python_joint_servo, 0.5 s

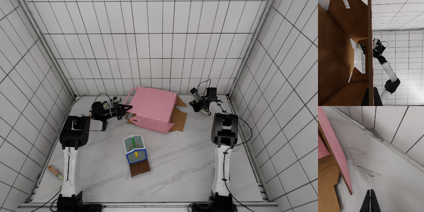R joints -7 145 116 -19 -36 -36, 626 -274 50, 59 53 -61, 68 -73 3, 0. L joints -3 142 83 64 70 -95, 530 120 123, 31 -95 0, 0 0 100, 3. Camera -130 -64 898, 66 1 -75, 0 -100 -1
right.servo_j([-0.114, 2.535, 2.019, -0.332, -0.632, -0.632])
right.gripper.move(0.000)
left.servo_j([-0.055, 2.481, 1.453, 1.125, 1.215, -1.652])
left.gripper.move(0.003)

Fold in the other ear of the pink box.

right.servo_j([-0.036, 2.472, 1.834, -0.173, -0.584, -0.556])
left.gripper.move(0.000)
